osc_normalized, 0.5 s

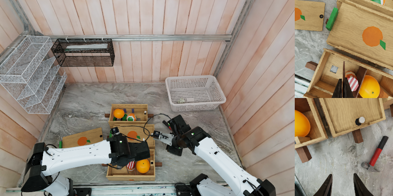R 191 -181 131, 26 25 -93, 93 -33 17, 35. L 156 52 153, 46 16 -88, 35 -94 1, 2. Camera -119 -62 882, 63 -1 -77, -2 -100 0

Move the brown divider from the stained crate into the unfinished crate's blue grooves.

[0.000, 0.000, 0.000, 0.000, 0.000, 0.000, 0.23, 0.009, -0.017, -0.132, -0.002, 0.001, -0.106, 1.00]
